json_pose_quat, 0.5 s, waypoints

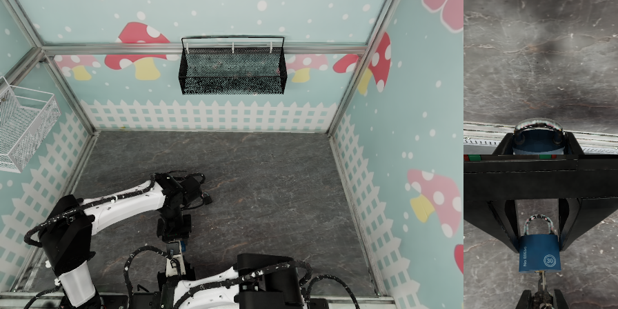R 121 49 82, 80 12 -59, 14 -99 0, 17. L 179 61 79, -30 -5 -95, 17 -99 0, 37. Camera -104 -107 893, 62 0 -78, 1 -100 1
{"right": {"position": [0.121, 0.049, 0.082], "rotation": [0.033, -0.889, -0.062, -0.452], "gripper": 0.017}, "left": {"position": [0.179, 0.061, 0.079], "rotation": [0.013, 0.984, 0.084, -0.155], "gripper": 0.037}}

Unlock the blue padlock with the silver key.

{"right": {"position": [0.134, 0.051, 0.082], "rotation": [0.033, -0.889, -0.063, -0.452], "gripper": 0.005}, "left": {"position": [0.179, 0.061, 0.078], "rotation": [0.013, 0.984, 0.083, -0.155], "gripper": 0.032}}
